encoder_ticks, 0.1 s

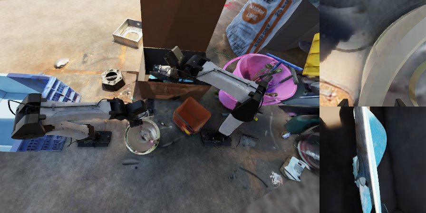R joints 50 107 101 -51 20 -38, 349 -73 213, 59 18 -78, 80 -20 56, 3. L joints -71 86 53 -41 2 4, 94 110 62, 6 -26 -96, -97 -24 1, 44. Camera -84 16 710, 39 -5 -92, -1 -100 5
2616,3262,3200,1465,2277,1614,3,1241,3026,2648,1577,2070,2098,44

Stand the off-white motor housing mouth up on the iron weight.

2615,3268,3189,1441,2313,1605,0,1243,3027,2645,1552,2064,2101,0
